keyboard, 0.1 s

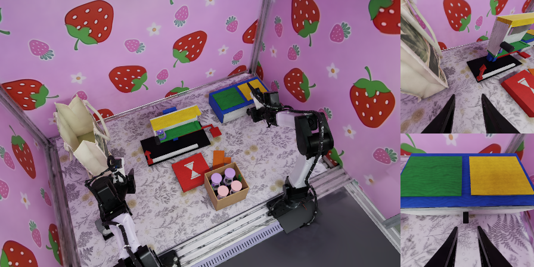R 256 1016 813, -29 68 67, 91 -1 41, 32. L -293 934 447, 0 42 91, 100 0 0, 45. Camera 1096, 0 83 56, 100 1 0

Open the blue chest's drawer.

R> s1
